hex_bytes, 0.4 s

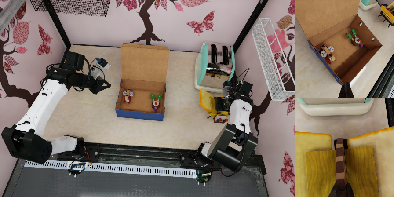R 398 810 432, 3 89 46, 100 1 -8, 9. L -172 675 455, 67 69 28, 62 -31 -72, 0. Camera 915, 2 87 50, 100 -2 0

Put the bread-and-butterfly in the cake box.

81F7FF7E180180080BFFF800800800800800800FFF
